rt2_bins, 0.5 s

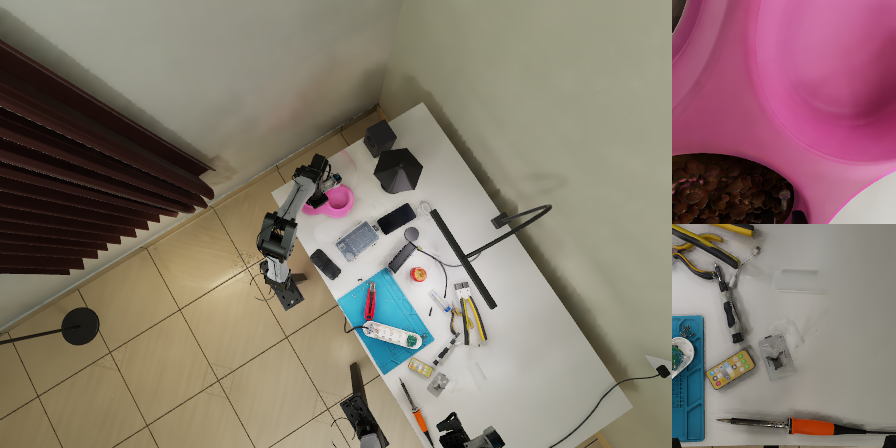R 274 -343 309, 47 2 -88, 1 -100 -1, 95. L 278 491 46, -1 -14 -99, 5 -99 14, 9. Camera 207 216 1360, 7 12 -99, 85 -52 -1

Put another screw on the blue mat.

0 128 128 128 128 128 128 0 129 127 123 128 128 128 231
